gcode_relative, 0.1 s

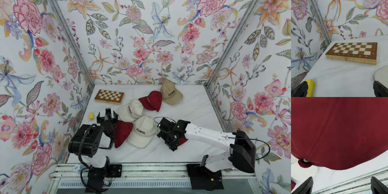R 145 -69 91, 6 19 -98, -67 -72 -18, 84. L 348 336 124, 95 31 -10, 27 -93 -26, 94. Camera -131 59 877, 64 -1 -77, -1 -100 0

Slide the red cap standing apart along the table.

T1 G91 G1 X1.9 Y-2.2 Z-5.3 A0.0 B0.0 C0.0 S83.5
